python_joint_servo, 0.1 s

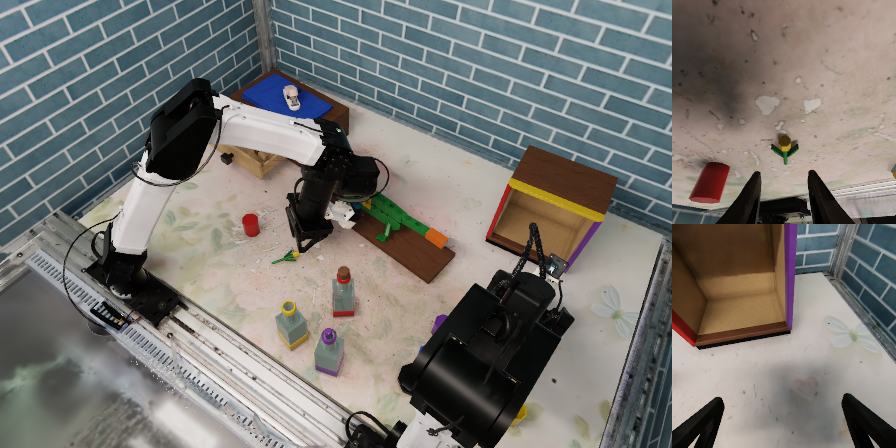R joints -6 90 22 41 2 1, 381 -352 82, 88 -13 -45, -15 -99 -1, 94. L joints -39 124 94 -77 1 -5, 258 84 51, -24 17 -95, -58 -82 0, 38. Camera -164 -296 817, 51 35 -78, 57 -82 0
right.servo_j([-0.107, 1.570, 0.386, 0.711, 0.035, 0.024])
right.gripper.move(0.094)
left.servo_j([-0.688, 2.163, 1.646, -1.351, 0.023, -0.081])
left.gripper.move(0.038)

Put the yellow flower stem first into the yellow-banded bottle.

left.servo_j([-0.685, 2.157, 1.568, -1.243, 0.029, -0.094])
